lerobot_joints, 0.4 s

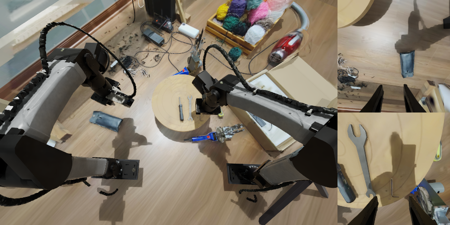R joints 38 108 76 -56 0 37, 275 -93 176, 2 3 -100, 2 -100 -3, 52. L joints -1 94 79 -75 0 112, 289 307 258, -1 1 -100, -92 39 1, 35. Camera 77 57 762, 31 3 -95, 3 -100 -2
{"right_j1.pos": 38.0, "right_j2.pos": 107.8, "right_j3.pos": 76.3, "right_j4.pos": -56.4, "right_j5.pos": -0.3, "right_j6.pos": 37.3, "right_grip.pos": 56, "left_j1.pos": -0.7, "left_j2.pos": 94.4, "left_j3.pos": 78.8, "left_j4.pos": -75.1, "left_j5.pos": -0.2, "left_j6.pos": 112.1, "left_grip.pos": 38}

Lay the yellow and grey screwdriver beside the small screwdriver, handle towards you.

{"right_j1.pos": 26.9, "right_j2.pos": 101.2, "right_j3.pos": 69.4, "right_j4.pos": -55.6, "right_j5.pos": 1.3, "right_j6.pos": 20.7, "right_grip.pos": 56, "left_j1.pos": -0.7, "left_j2.pos": 94.4, "left_j3.pos": 78.8, "left_j4.pos": -75.1, "left_j5.pos": -0.2, "left_j6.pos": 112.1, "left_grip.pos": 39}
